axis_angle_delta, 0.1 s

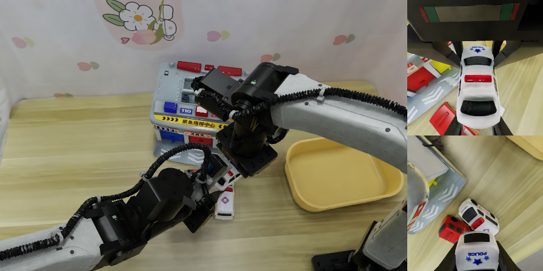R 214 -87 125, -3 4 -100, -87 -50 0, 38. L 179 -27 118, 44 -69 -57, -86 -51 -3, 33. Camera -47 25 752, 48 -7 -88, -14 -99 0

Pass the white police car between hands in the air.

right position: 0.0 0.2 -0.1; rotation: 0.96 -0.24 -0.11 0.3; gripper: 0.0
left position: 0.2 -0.4 0.8; rotation: -0.94 -0.33 -0.06 1.8; gripper: 0.0
